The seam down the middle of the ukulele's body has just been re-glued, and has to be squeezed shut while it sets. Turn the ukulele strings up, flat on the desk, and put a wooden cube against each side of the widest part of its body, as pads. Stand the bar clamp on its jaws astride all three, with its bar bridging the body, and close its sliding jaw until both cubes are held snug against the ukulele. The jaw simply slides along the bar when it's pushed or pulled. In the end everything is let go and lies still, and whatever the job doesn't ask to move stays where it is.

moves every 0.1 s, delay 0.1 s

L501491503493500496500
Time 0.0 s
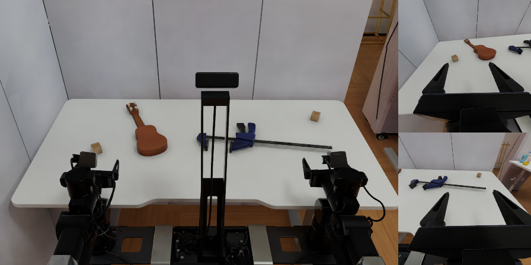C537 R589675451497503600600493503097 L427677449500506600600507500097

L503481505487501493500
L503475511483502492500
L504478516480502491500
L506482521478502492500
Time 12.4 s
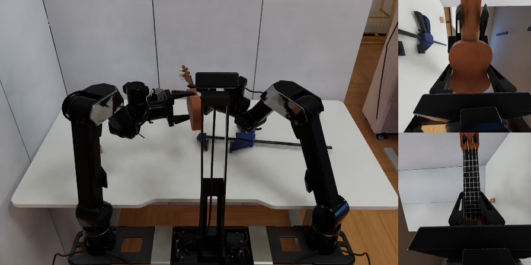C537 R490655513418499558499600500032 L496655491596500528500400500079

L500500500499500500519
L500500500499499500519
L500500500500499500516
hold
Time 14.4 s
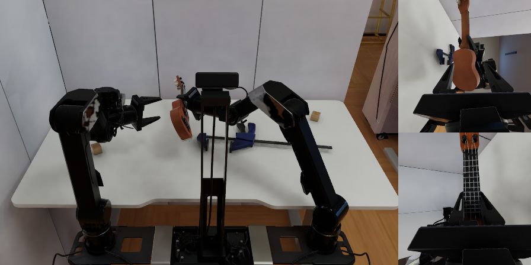C537 R481670519431528567540592503032 L466664498579516559519402501071

R487519498502500481490 L478516512500486513500
R489519496502499480490 L478517511500487514500
R490519493502498480490 L478516508499488515500
R491517493502498481490 L477516507498488515500
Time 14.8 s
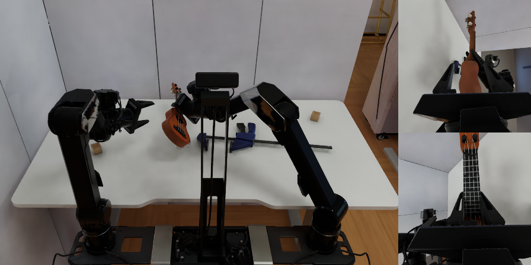C537 R478677518441543568564577506032 L457672503561530573537407507071

R493516492502497481490 L476516504498489516500
R494515491502497481490 L475516502497491517500
R496514491503497481490 L475516499496492517500
R497513490503496481490 L475515498496492517500
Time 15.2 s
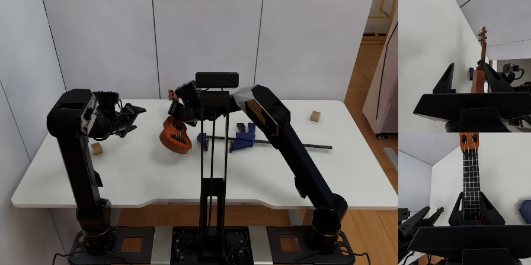C537 R477683516453555569582556511032 L447679504541546579556419518071

R498513489502496480490 L475514496496492517500
R499513488502496480490 L475513494495493517500
R499512488502495481490 L475512492494494517500
R501513487502494481490 L475511491494495517500
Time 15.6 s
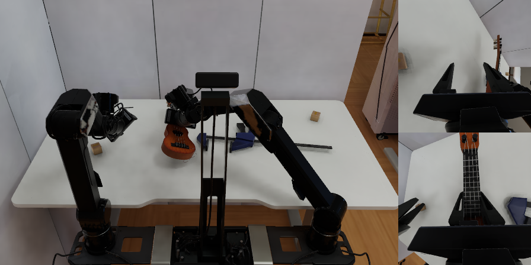C537 R477687513465563570593532518032 L437686502519559578571437530071

R502514488502494481490 L475510489494495517500
R503517487501495481490 L475510488493496517500
R502527490501496486490 L478507488493497515500
R501535492500497491490 L481505489494497513500
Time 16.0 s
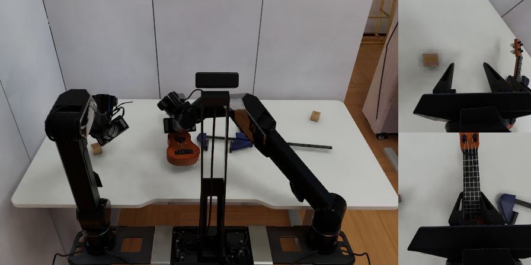C537 R478692509477567570597508525032 L427691498499569572582459540071

R503538494500498493490 L484504491495498511500
R503525496499499495490 L492502495497499506500
R501512497 L490502493496499508500
R500502498 L486502490494499511500
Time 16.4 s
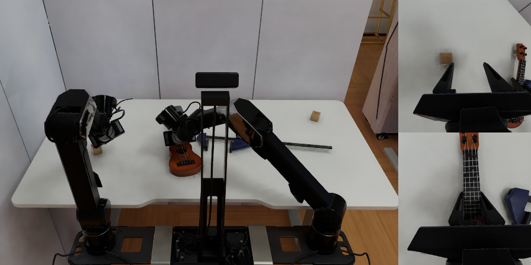C537 R479703507480568570596500527032 L422693494487573567585474545071

R500502498 L486502489494499510500
R500503498 L492500495497500505500
R500503498 L494500495498500504500
R500502499 L493500495497500505500
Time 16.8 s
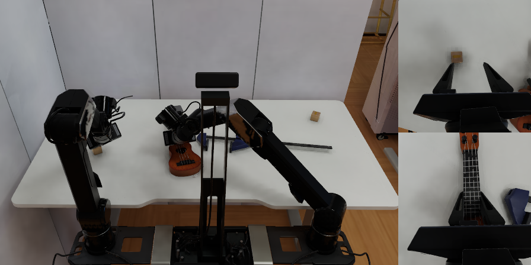C537 R479703507480568570596500527032 L417694491478576562587486547071

L493500494497500506500
L493500495497499505500
L494500495497500504500
L494500495497500504500
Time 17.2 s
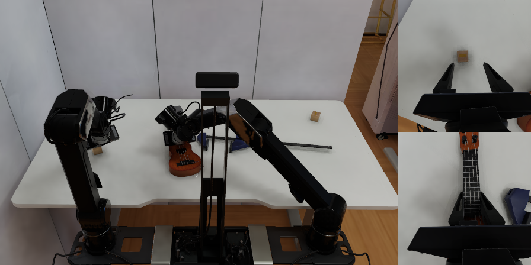C537 R479703507480568570596500527032 L415694489473577558588495548071

L494499495498500505500
L497499497499500503500
hold
hold
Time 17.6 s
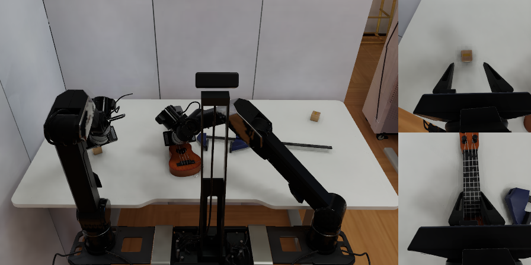C537 R479703507480568570596500527032 L413694488469577556588500548071

hold
R500500500500500500529
R500500500500500500529
R500500500500500500525
R501501500500500500506
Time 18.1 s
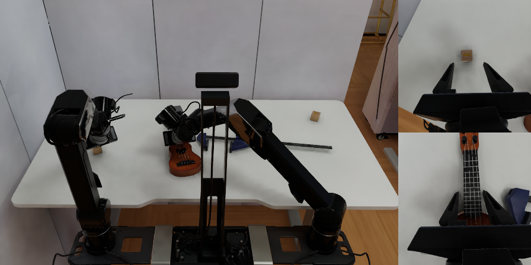C537 R479703507480568570596500527056 L413694487469577556588500548071

R501500500
R501501500
hold
R500477498
